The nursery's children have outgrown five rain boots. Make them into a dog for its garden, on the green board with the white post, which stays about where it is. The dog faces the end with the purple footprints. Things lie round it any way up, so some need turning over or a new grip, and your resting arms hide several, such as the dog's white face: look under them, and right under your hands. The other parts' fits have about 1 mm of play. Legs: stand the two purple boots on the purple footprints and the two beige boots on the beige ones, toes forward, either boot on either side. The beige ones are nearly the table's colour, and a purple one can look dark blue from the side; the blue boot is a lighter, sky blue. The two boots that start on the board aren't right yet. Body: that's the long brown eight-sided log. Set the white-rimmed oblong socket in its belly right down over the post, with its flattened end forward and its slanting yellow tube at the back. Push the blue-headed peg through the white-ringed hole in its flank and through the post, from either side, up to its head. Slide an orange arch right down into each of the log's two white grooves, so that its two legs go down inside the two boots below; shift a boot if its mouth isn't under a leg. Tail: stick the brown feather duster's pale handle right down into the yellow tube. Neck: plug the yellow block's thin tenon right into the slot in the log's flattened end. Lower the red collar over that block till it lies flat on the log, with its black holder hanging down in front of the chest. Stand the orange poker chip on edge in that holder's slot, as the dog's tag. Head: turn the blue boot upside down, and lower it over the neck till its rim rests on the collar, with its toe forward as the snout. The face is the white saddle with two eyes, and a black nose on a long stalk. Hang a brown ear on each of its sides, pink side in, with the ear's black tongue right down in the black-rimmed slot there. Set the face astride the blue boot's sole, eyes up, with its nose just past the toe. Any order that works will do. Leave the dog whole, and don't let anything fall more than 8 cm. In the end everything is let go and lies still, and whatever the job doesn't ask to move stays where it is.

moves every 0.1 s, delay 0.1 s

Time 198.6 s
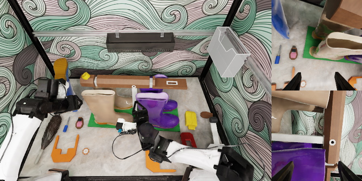C550 R500659352477504597494400503080 L426657354521578559595471506059

R500502503 L478532500499504506500
R499502502 L477532500499504506500
R498502501 L476532499499504506500
L477531500499504506500
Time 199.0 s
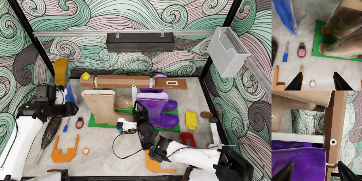C550 R500660353478504597493400503080 L418670353516583554597477507055

L477532500499504506492
L477533499499505506492
L476534499499504506500
L476535499499504506500
